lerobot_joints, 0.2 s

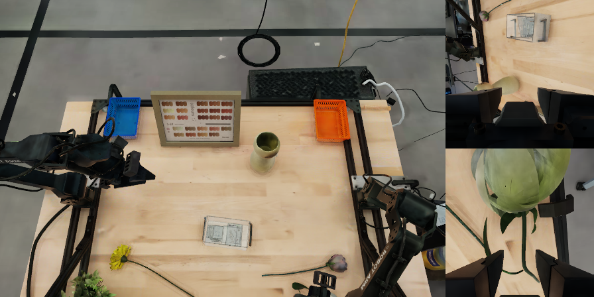R joints 59 115 88 -59 13 73, -312 -223 87, 9 22 -97, -97 25 -4, 33. L joints 1 47 51 -45 1 -89, -12 203 255, -4 -75 -66, 2 66 -75, 45. Camera -275 -10 1047, 40 2 -91, 1 -100 -1
{"right_j1.pos": 58.8, "right_j2.pos": 115.2, "right_j3.pos": 88.0, "right_j4.pos": -59.4, "right_j5.pos": 12.8, "right_j6.pos": 73.0, "right_grip.pos": 41, "left_j1.pos": 1.3, "left_j2.pos": 46.7, "left_j3.pos": 50.7, "left_j4.pos": -45.4, "left_j5.pos": 1.2, "left_j6.pos": -88.7, "left_grip.pos": 57}

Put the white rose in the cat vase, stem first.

{"right_j1.pos": 58.6, "right_j2.pos": 116.1, "right_j3.pos": 86.9, "right_j4.pos": -57.6, "right_j5.pos": 13.0, "right_j6.pos": 73.2, "right_grip.pos": 39, "left_j1.pos": 1.3, "left_j2.pos": 46.7, "left_j3.pos": 50.7, "left_j4.pos": -45.4, "left_j5.pos": 1.2, "left_j6.pos": -88.7, "left_grip.pos": 57}
